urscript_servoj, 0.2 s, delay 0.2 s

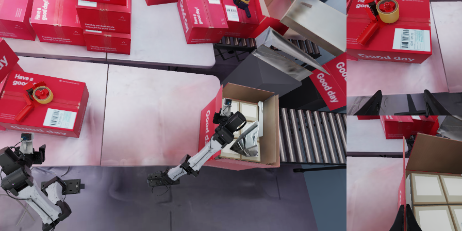R joints -46 104 144 -79 -21 -30, 333 -567 437, 77 -27 -58, -19 -96 19, 5. L joints 33 54 85 -85 25 30, 189 351 330, 67 -5 -74, -8 -100 -1, 62. Camera -9 -23 1415, 29 -25 -92, -8 -97 24
servoj([-0.8037, 1.8207, 2.5172, -1.3764, -0.3688, -0.5295]) # right
rq_move(243) # right
servoj([0.5838, 0.9505, 1.4870, -1.4866, 0.4300, 0.5299]) # left
rq_move(89) # left

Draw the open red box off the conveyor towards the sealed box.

servoj([-0.6087, 1.7495, 2.3962, -1.2398, -0.2466, -0.3672]) # right
rq_move(255) # right
